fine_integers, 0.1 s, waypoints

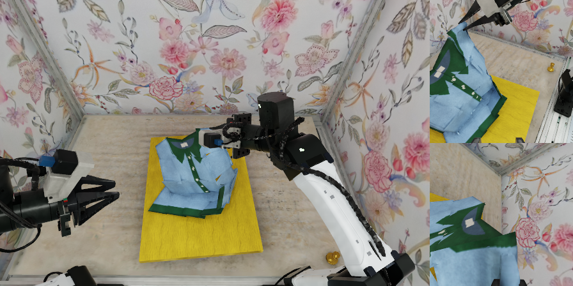R 306 -62 396, 49 78 -38, 62 -1 78, 12. L 107 132 447, 46 -81 -36, -87 -49 0, 24. Camera -133 -64 877, 64 0 -77, 0 -100 0
30580,-6239,39618,13881,22079,17464,1170,10690,13150,44667,19078,-11109,13032,2370

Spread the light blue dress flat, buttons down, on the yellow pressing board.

33985,-7094,35628,14350,22349,17156,758,10648,13120,44667,19084,-11059,12993,2500
